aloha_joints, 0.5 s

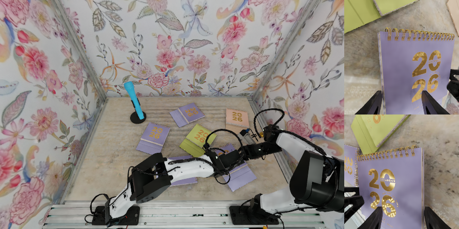R joints -19 90 53 -58 -34 -37, 252 -292 79, 12 55 -83, 31 -81 -50, 56. L joints -71 125 97 -33 -15 -95, 209 -187 73, 39 -36 -84, 34 -79 50, 53. Camera -61 60 798, 64 0 -77, 0 -100 0
[-1.242, 2.181, 1.699, -0.579, -0.259, -1.650, 0.58, -0.335, 1.566, 0.932, -1.018, -0.590, -0.639, 0.61]

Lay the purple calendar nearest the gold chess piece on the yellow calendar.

[-1.184, 2.102, 1.665, -0.473, -0.185, -1.547, 0.57, -0.221, 1.577, 0.994, -1.034, -0.697, -0.473, 0.60]
